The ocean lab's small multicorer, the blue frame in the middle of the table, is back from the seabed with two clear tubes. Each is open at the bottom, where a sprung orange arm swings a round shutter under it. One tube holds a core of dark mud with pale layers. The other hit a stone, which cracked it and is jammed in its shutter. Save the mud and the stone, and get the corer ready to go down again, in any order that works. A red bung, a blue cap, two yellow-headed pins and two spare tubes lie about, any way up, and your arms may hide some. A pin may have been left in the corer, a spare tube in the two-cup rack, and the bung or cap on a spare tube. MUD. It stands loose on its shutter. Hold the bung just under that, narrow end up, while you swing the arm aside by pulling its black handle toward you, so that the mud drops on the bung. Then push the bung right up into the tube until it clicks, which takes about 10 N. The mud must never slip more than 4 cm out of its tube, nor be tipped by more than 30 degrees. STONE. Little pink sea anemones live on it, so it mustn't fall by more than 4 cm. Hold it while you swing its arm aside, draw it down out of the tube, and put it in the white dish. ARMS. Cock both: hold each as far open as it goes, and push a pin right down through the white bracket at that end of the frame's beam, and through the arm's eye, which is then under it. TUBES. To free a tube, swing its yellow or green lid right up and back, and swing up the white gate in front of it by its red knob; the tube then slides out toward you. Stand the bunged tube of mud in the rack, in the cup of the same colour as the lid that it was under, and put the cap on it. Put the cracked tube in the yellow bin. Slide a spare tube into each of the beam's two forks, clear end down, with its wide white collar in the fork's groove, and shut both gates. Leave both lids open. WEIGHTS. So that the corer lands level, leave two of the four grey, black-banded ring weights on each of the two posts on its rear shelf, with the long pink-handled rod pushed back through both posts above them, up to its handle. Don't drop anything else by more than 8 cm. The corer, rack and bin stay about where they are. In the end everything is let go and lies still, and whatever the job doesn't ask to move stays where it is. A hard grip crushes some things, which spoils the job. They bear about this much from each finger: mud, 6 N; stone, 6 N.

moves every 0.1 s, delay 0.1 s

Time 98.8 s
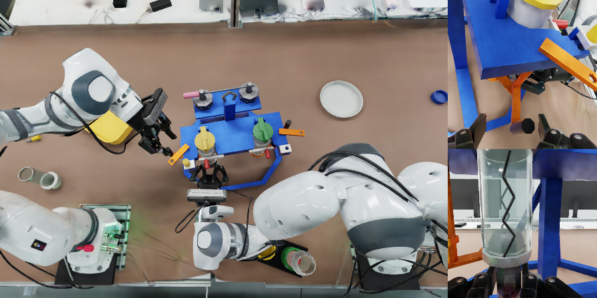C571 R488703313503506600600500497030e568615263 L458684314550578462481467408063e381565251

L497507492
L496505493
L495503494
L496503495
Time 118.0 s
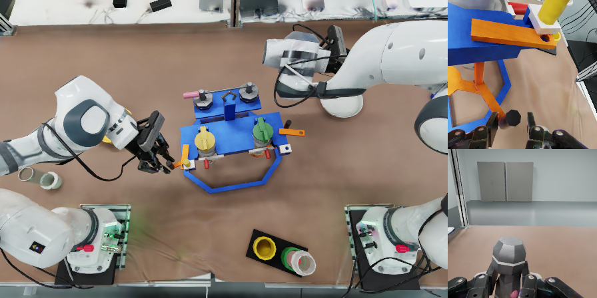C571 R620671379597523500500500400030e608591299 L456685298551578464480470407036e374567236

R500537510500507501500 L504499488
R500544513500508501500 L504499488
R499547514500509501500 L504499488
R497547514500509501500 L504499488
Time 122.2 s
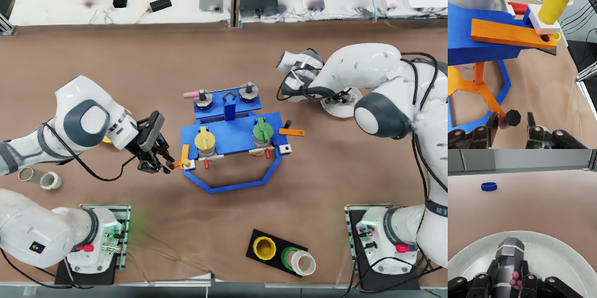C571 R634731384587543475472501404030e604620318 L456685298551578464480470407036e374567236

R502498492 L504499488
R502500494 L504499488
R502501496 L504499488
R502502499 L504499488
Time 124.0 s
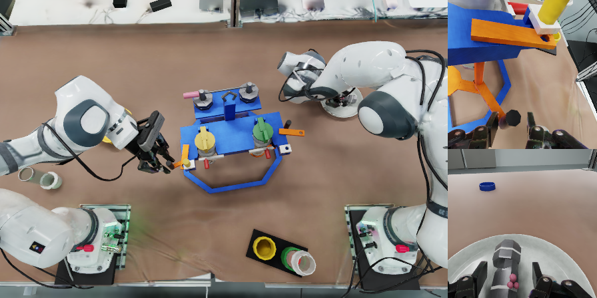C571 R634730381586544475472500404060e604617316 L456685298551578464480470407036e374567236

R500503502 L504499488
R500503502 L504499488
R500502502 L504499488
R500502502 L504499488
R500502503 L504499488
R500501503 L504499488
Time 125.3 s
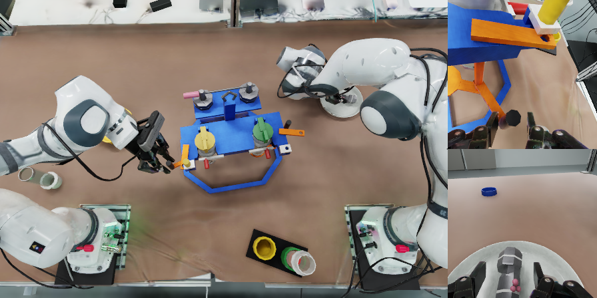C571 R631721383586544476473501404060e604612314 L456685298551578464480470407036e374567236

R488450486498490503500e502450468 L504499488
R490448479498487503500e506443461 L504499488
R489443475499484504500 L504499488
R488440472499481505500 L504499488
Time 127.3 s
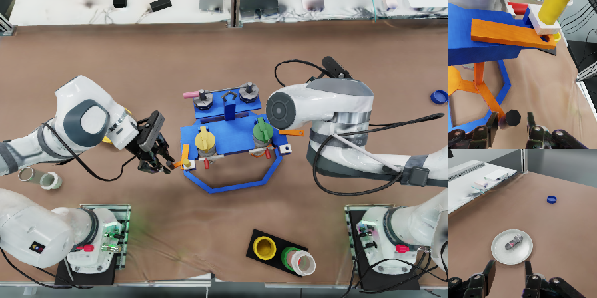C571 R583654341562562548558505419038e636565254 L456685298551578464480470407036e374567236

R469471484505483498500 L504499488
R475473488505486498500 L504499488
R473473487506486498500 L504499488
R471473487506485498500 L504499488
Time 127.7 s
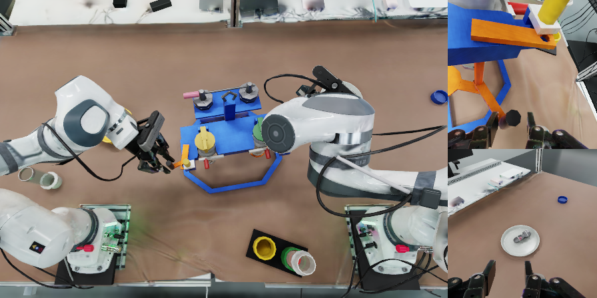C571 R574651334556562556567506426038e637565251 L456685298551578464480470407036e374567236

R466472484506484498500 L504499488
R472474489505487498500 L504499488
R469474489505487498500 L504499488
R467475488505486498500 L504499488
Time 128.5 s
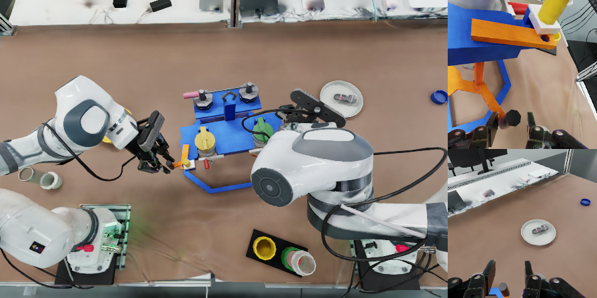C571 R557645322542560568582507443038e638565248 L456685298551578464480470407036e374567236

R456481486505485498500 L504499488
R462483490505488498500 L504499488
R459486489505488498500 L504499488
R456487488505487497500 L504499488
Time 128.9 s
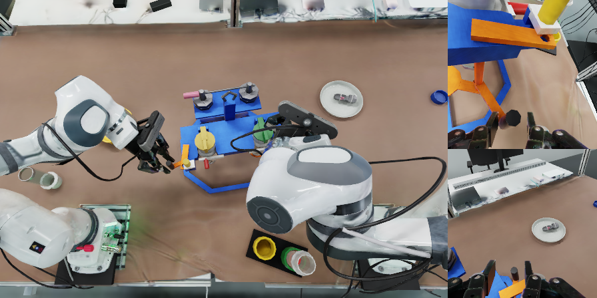C571 R548643316534560573588507452038e636565248 L456685298551578464480470407036e374567236

R450487485505486497500 L504499488
R458488489504489498500 L504499488
R456488488504489498500 L504499488
R455488487504488498500 L504499488
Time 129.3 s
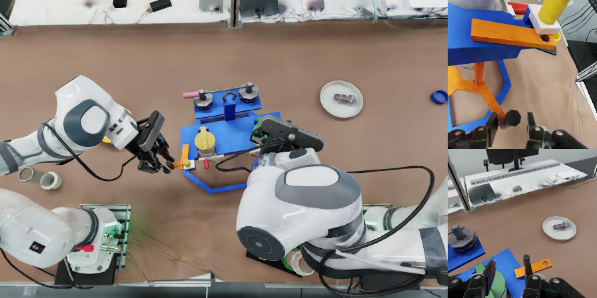C571 R538643310528559576592507461038e632566248 L456685298551578464480470407036e374567236

R450488484504486498500 L504499488
R458489488504488498500 L504499488
R456490486504489498500 L504499488
R454491486504488498500 L504499488
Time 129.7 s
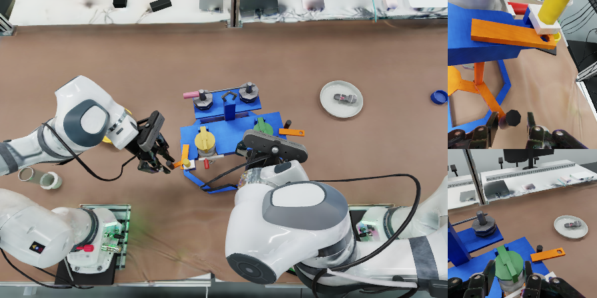C571 R528643304520559578595506471038e627566249 L456685298551578464480470407036e374567236

R449491482504487498500 L504499488
R457491487504489498500 L504499488
R455492486504489498500 L504499488
R453492485504488498500 L504499488
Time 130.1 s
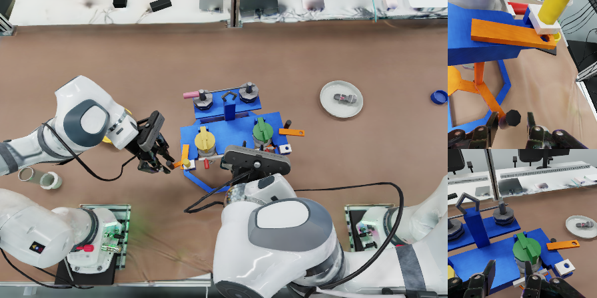C571 R518643298514558580598504480038e622567250 L456685298551578464480470407036e374567236

R448492481503487499500 L504499488
R457492486503490499500 L504499488
R456493485503490499500 L504499488
R454494484504489499500 L504499488
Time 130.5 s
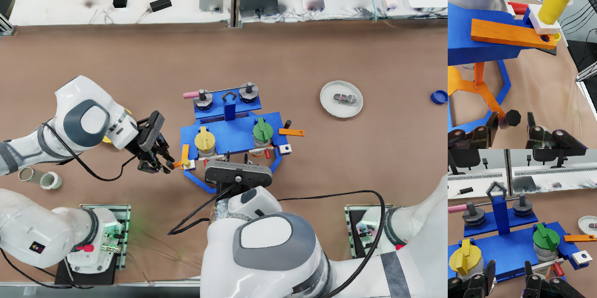C571 R508644293507559581599503489038e616569250 L456685298551578464480470407036e374567236

R452494483504488499500 L504499488
R449495480503488499500 L504499488
R447496479503488498500 L504499488
R456494485503490499500 L504499488
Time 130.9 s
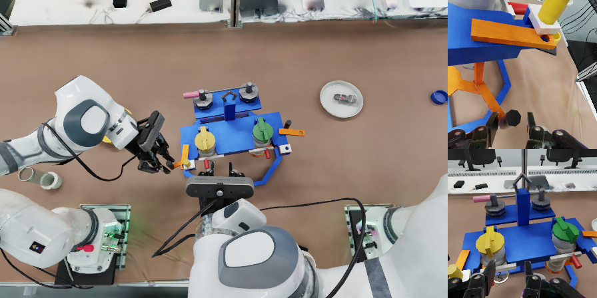C571 R497645286499559581600502499038e610571251 L456685298551578464480470407036e374567236

R458494486503491499500 L504499488
R459494487503491499500 L504499488
R460494487503491499500 L504499488
R461494487502491500500 L504499488
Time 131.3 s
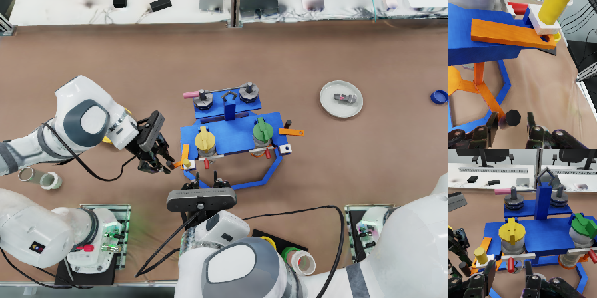C571 R488647281494559581600500507038e605574251 L456685298551578464480470407036e374567236

R469493492503493500500 L504499488
R472494496503494500500 L504499488
R473495499503494500500 L504499488
R477494500503495501500 L504499488
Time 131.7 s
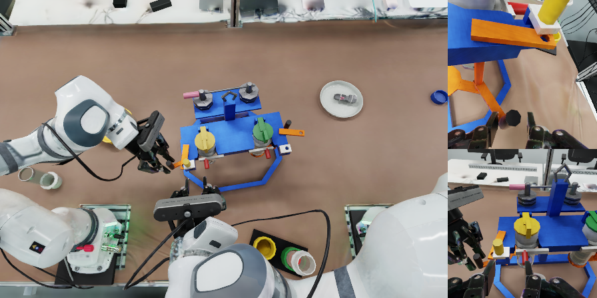C571 R483648279491560580599499511038e601576251 L456685298551578464480470407036e374567236

R479495504503496501500 L504499488
R482495506503497501500 L504499488
R483494507503497501500 L504499488
R484494510503497501500 L504499488
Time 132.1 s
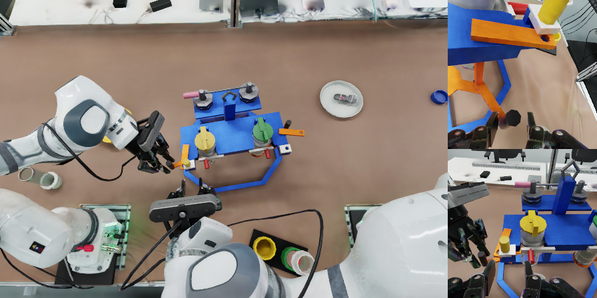C571 R481650279490560579599499512038e599577251 L456685298551578464480470407036e374567236

R485495512504497501500 L504499488
R486495513504497501500 L504499488
R486495513503497501500 L504499488
R487494510503497501500 L504499488
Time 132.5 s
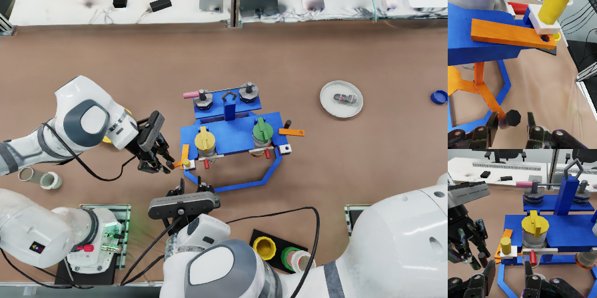C571 R480651281490560580599499513038e599578252 L456685298551578464480470407036e374567236

R488492508503497501500 L504499488
R489491506504497501500 L504499488
R489491506504497501500 L504499488
R489491505504497501500 L504499488
R489491505503497501500 L504499488
R489491505503497501500 L504499488
R489491505503497501500 L504499488
R490491505503497501500 L504499488
R490491505503497501500 L504499488
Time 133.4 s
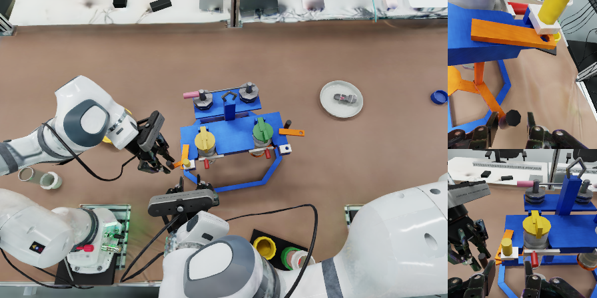C571 R479651282489559580599500513038e598578252 L456685298551578464480470407036e374567236

R491492505503498501500 L504499488
R492493504502498501500 L504499488
R493493503 L504499488
R493493503 L504499488
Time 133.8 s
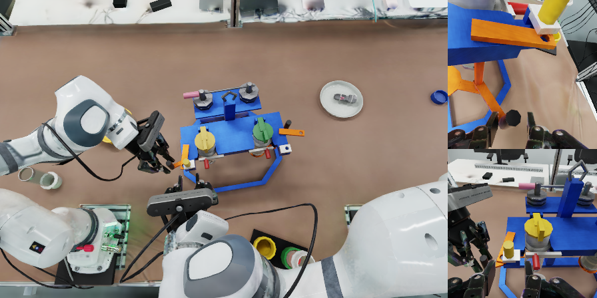C571 R478651282489559580599500514038e598578253 L456685298551578464480470407036e374567236

R493493503e496503506 L504499488
R493493503e496503506 L504499488
R494494503 L504499488
R495494504 L504499488
R495494503 L504499488
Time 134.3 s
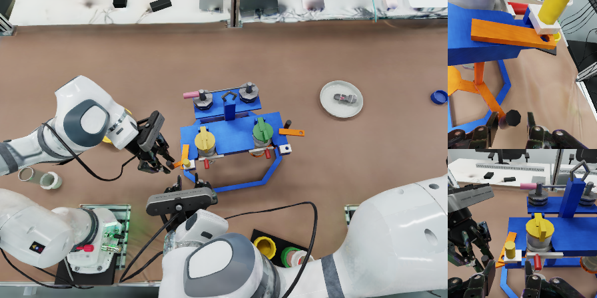C571 R478651282488559580599500514038e598578253 L456685298551578464480470407036e374567236

R495494502 L504499488
R495494502 L504499488
R495494502 L504499488
R495494502 L504499488
R496495502 L504499488
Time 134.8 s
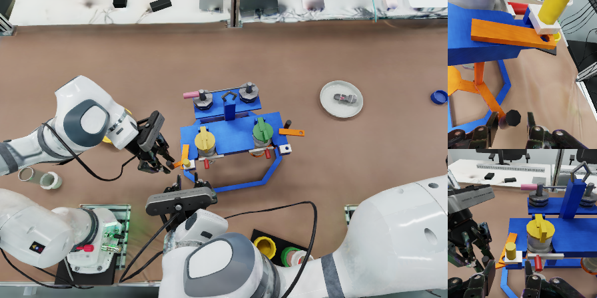C571 R477650282487559580599500515038e598578254 L456685298551578464480470407036e374567236

R497497502 L504499488
R498498501 L504499488
L504499488
L504499488
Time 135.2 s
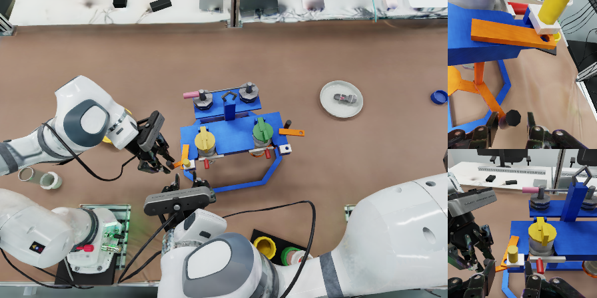C571 R477649283487558581599501515038e598578254 L456685298551578464480470407036e374567236

L504499488
L504499488
R499506508 L504499488
R497512517 L503499488
R497512516 L504499488
R496515518 L504499488
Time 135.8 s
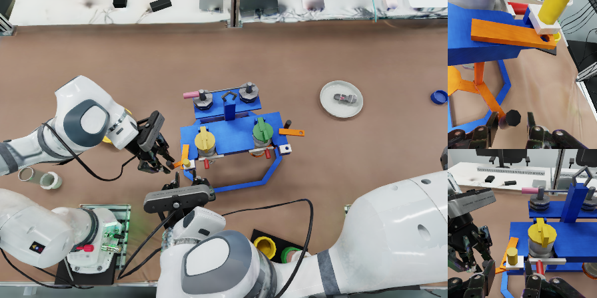C571 R477651286488557581599500514038e597579255 L456685298551578464480470407036e374567236

R496514517 L504499488
R496513516 L504499488
R497511513 L503499488
R498510511 L504499488
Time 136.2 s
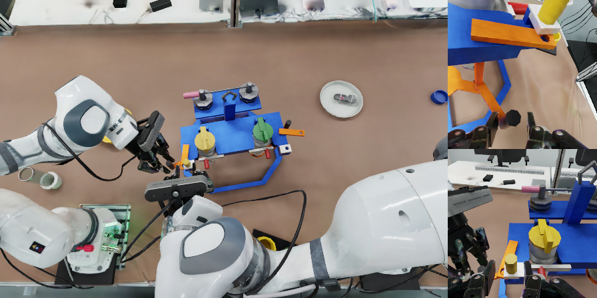C571 R475654291489558581599499514038e596580257 L456685298551578464480470407036e374567236

R499508508 L503499488
R499508508 L503499488
R499506506 L503499488
R500507506 L503499488
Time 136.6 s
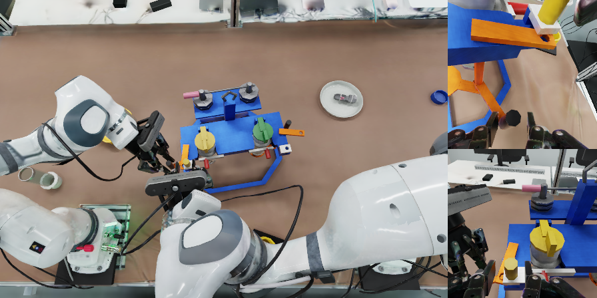C571 R475656293489558581599499514038e595581258 L456685298551578464480470407036e374567236

R500507507 L504499488
R500507507 L504499488
R500506505 L504499488
R501505503 L504499488
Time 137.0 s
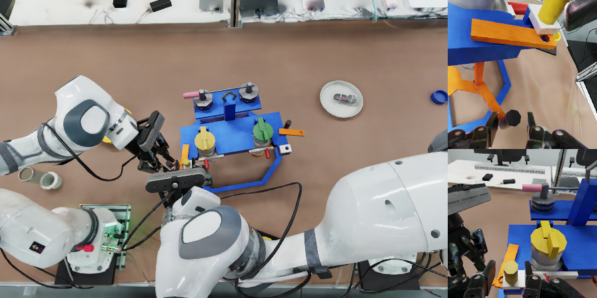C571 R475657295489558581599499514038e594581258 L456685298551578464480470407036e374567236

R501504501 L504499488
R501503501 L504499488
R501503501 L504499488
R501503501 L503499488
R501503501 L503499488
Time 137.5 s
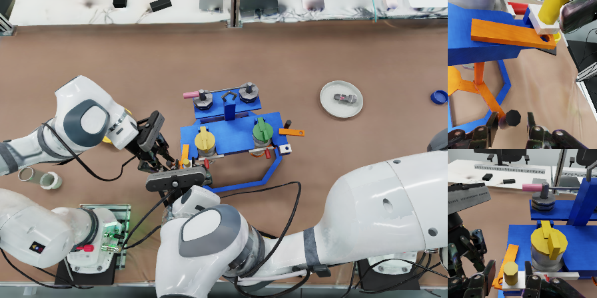C571 R474658295489558581599499515038e594581258 L456685298551578464480470407036e374567236

R502502501 L504499488
R503501500 L503499488
R503499499 L503499488
R503497499 L504499488
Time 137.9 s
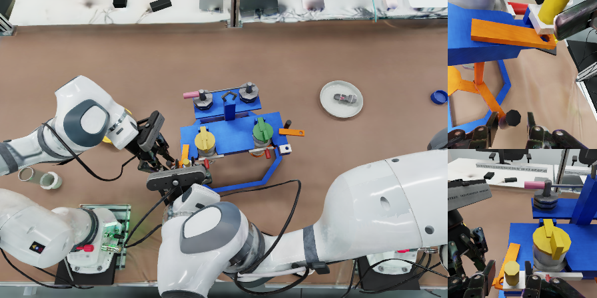C571 R474659296488558580599499516038e594581259 L456685298551578464480470407036e374567236

R503496499 L504499488
R503496499 L503499488
R503496499 L503499488
R503496499 L503499488
R503496499 L503499488
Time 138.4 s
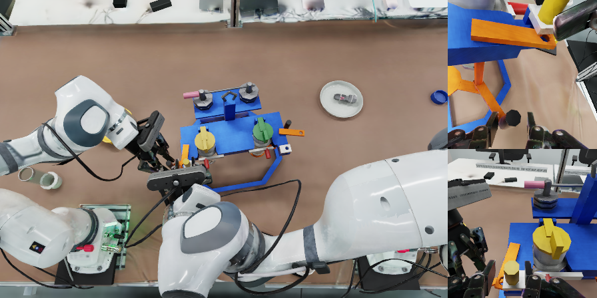C571 R474659296488558580599500515038e595581259 L456685298551578464480470407036e374567236

R502497499 L503499488
R502498499 L504499488
L503499488
L503499488
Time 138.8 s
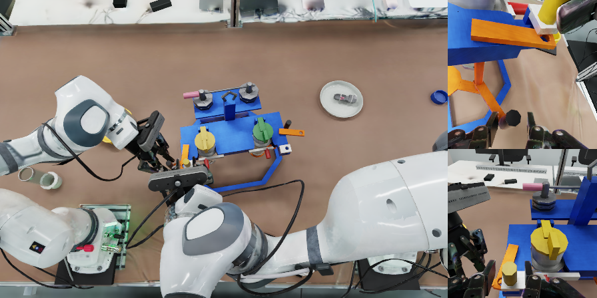C571 R475658295487558581599500515038e595580258 L456685298551578464480470407036e374567236

R499502500500501499462 L503499488
R499502500500501499462 L503499488
R499502500500500499463 L503499488
R499502500500501499479 L503499488
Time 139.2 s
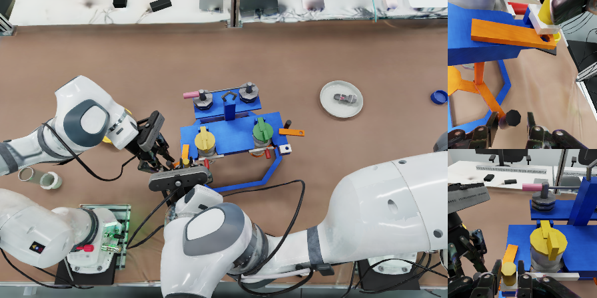C571 R475658295487557581599501516017e596580258 L456685298551578464480470407036e374567236

R501502500500501499483 L503499488
R501502500500501499483 L503499488
R501502500500501499483 L503499488
R501502500 L503499488
R501502500 L503499488
R501502500 L503499488
R501502500 L503499488
R501498500 L503499488
R501494500 L503499488
R501490500 L503499488
R501486500 L503499488
R501483501 L503499488
R501479501 L503499488
R502475501 L503499488
R502473501 L503499488
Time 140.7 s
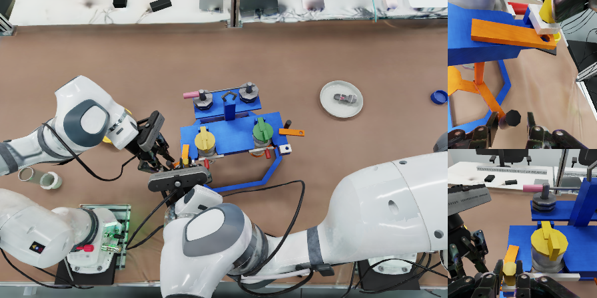C571 R475657295487557581599501515017e596580258 L456685299551578464480470407036e374567236

R502476501 L503499488
R502480501 L503499488
R501484501 L503499488497502501500
R501487501 L503499488497502501500
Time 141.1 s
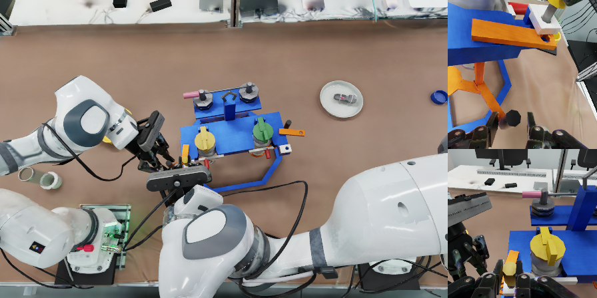C571 R475653295487556582599501515017e597579257 L456685299551578464481470407036e374567236

R501490501 L503499488497502501500
R502496500 L503499490
L502499491
R501502499 L501499492
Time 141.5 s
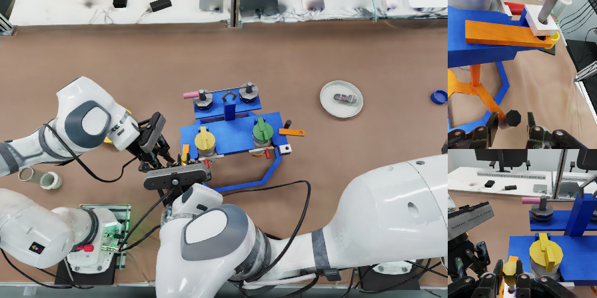C571 R475650296487556582599501515017e597579257 L457685297551578463480469407036e374567236

R500503499 L500499493
R500504499 L500499494
R500504498 L500499494
R500504498 L500499494
R499504498 L500499494
R499504498 L500499494
R499504498 L500499495
R499504498 L500499495
R499504498 L499499495
R499504498 L499499496
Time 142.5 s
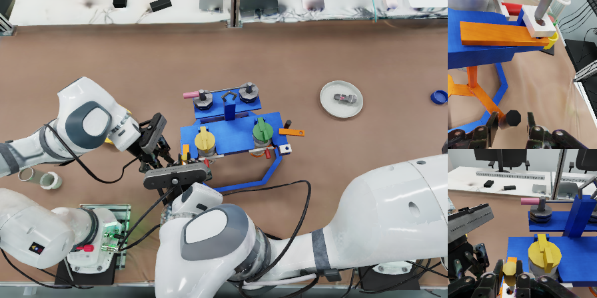C571 R475649296488556582599500515017e597579257 L458685297550578463480469407036e374567236

R499504499 L499499496
R499504499 L499499496
R499504499 L499499496
R499504499 L499499496
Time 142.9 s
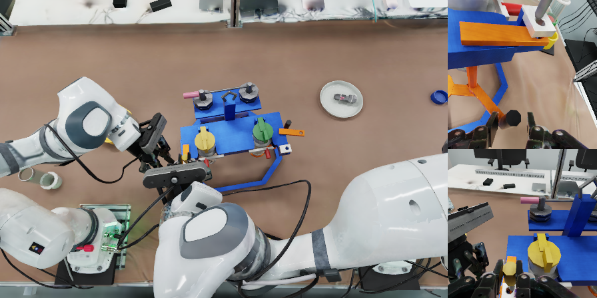C571 R475649296488557581599500515017e597579257 L458685296550578463480469407036e374567236

R499504499 L499499496
R499504498 L499499496
R499504498 L499499496
R499504498 L499499496
R499504498 L499499496
R499504498 L499499496
R499504498 L499499496
R499504498 L499499496
R499504498 L499499496
R499504499 L499499496
R499504499 L499499496
R499504499 L499499496
R499504499 L499499496
R499504499 L499499496
R499504499 L501499492
R499504499 L503499489
R499504499 L504499487
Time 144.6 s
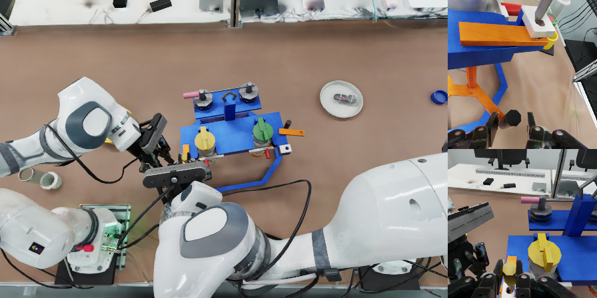C571 R475649296488557581599500515017e597579257 L458685296550578462480468407036e374567236

R499504499 L503499489
R499504499 L502499489
R499504499 L503499487
R499504499 L504499484
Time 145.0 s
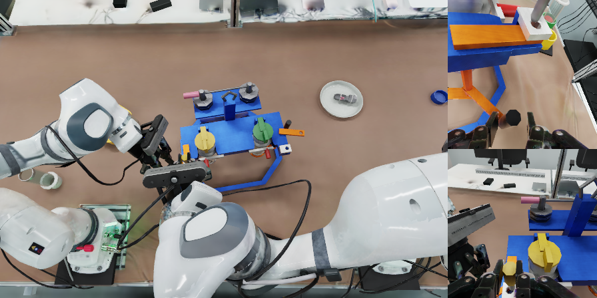C571 R475649296488557581599500515017e597579257 L458685295550578462480468407036e374567235

R499504499 L505499483
R499504499 L505499483
R499504499 L505499483
R499504499 L505499483
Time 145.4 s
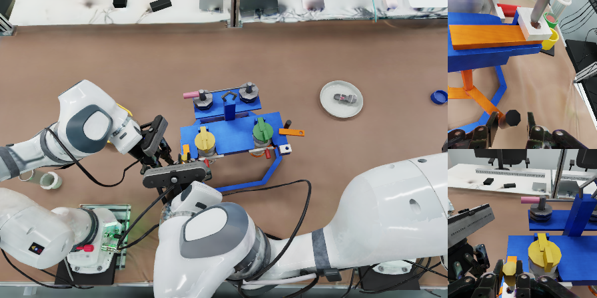C571 R475649296488557581599500515017e597579257 L459685295550579464481469407036e373567234

R499504499 L505499483
R499504499 L505499483
R499504499 L505499483
R499504499 L505499483
R499504499 L505499483
R499504499 L505499483
R499504499 L505499483
R499504499 L505499483
R499504499 L505499483
R499504499 L505499483
R498502499 L505499483
R497500498 L505499483
R497500498 L505499483
R498500499 L505499483
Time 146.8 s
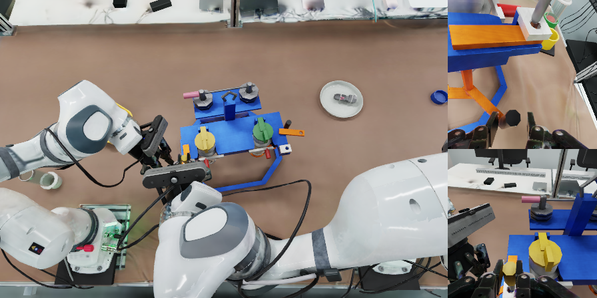C571 R475650295487558580599500516017e597579257 L459685295550578464481469407036e373567234

R500498502 L505499483
R500497501 L505499483
R500496501 L504499483
R500495501 L504499483
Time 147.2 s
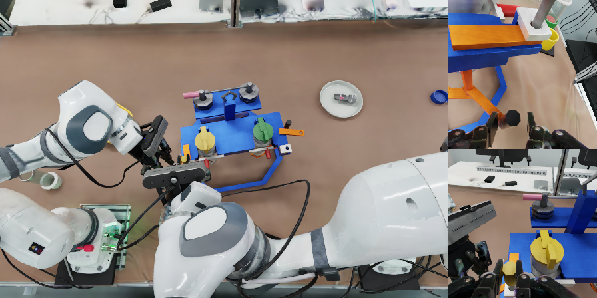C571 R475651295487558580599500516017e597579257 L459685295550578464481469407036e373567234

R500495501 L504499484
R500494501 L504499484
R500493501 L504499484
R500493501 L504499484
R500493501 L504499484
R500493501 L504499484
R500493501 L504499484
R500494501 L504499484
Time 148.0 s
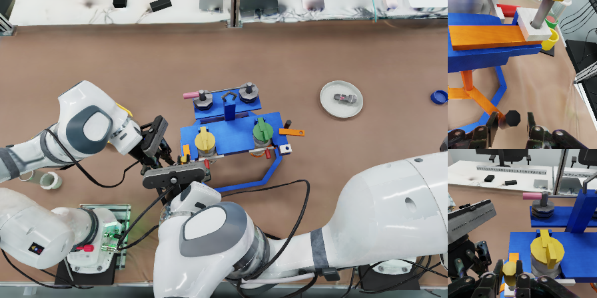C571 R475651295488558580599500515017e597579257 L459685295550578464481469407036e373567234

R500495501 L504499484
R500497502 L504499484
R500498503 L504499484
R500499503 L504499484
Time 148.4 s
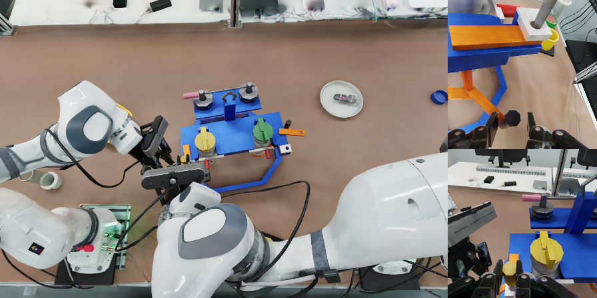C571 R475650295488558580599500515017e597579257 L459685295550578464481469407036e373567234

R500499502 L504499484
R499499502 L504499484
R499499502 L504499484
R499499502 L504499484
R499499502 L504499484
R499500502 L504499484
L504499484
L504499484
L504499484
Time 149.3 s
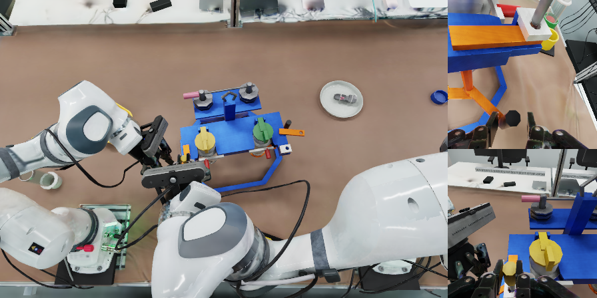C571 R475650295488558581599500515017e597579257 L459685295550578464481469407036e373567234

R499503500 L504499484
R499506500 L504499484
R499512500 L504499484
R499517500 L504499484
R499520500 L504499484
R500522500 L504499484
R500521501 L504499484
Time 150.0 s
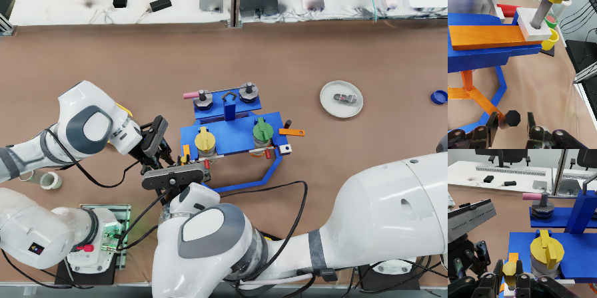C571 R474653295489558581599498515017e596580258 L459685295550578464481469407036e373567234

R500516501 L504499484
R500513501 L504499484
R501512501501501503490 L504499484
R501514501501501503490 L504499484
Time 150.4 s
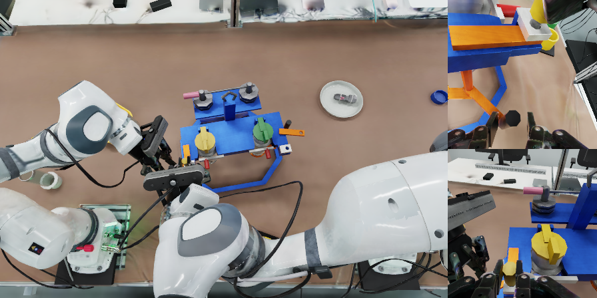C571 R474656295489558581599497515017e595581258 L459685295550578464481469407036e373567234

R501514501500501503490 L504499484
R501513501500500503490 L504499484
R501510501 L504499484
R501507501500500503490 L504499484
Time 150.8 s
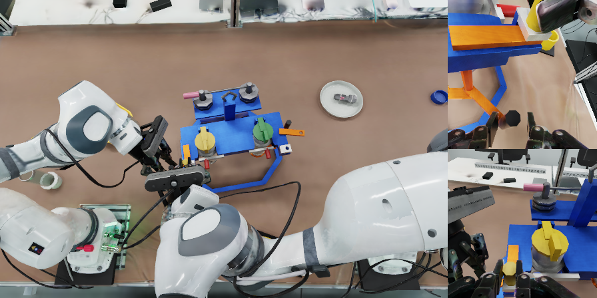C571 R474658295489558581599497515017e594581258 L459685295550578464481469407036e373567234

R501507501500501503490 L504499484
R501507500500501503490 L504499484
R501507500500501503490 L504499484
R501507501500501503490 L504499484
R501507501500501503490 L504499484
R501507501500501503490 L504499484
R501507501500500503490 L504499484
R501507501500500503490 L504499484
R501507500 L504499484
R501507500 L504499484
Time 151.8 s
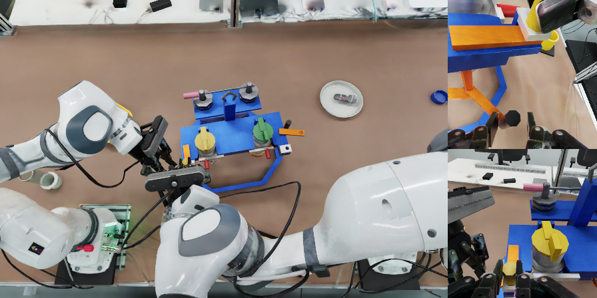C571 R474658295489558581599498515017e594581258 L459685295550578464481469407036e373567234

R501507501500500502519 L502499494
R501507501500500502519 L501500503
R501507500500500502519 L496493508
R500507500500500503511 L492487513
